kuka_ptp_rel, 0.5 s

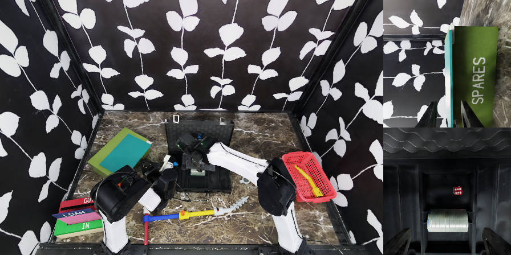R joints 50 121 101 -56 15 48, 337 15 95, 35 1 -94, -3 -100 -3, 87. L joints -39 106 26 62 -79 70, 332 251 106, 75 65 -8, -5 -7 -100, 31. Camera -114 51 893, 64 -1 -77, 0 -100 1

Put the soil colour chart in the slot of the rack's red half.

R: PTP_REL {A1 0.12, A2 0.24, A3 0.42, A4 -0.54, A5 0.10, A6 0.50}
R: GRIP(87.9)
L: PTP_REL {A1 -0.11, A2 -0.08, A3 -0.02, A4 0.32, A5 -0.11, A6 0.19}
L: GRIP(32.0)
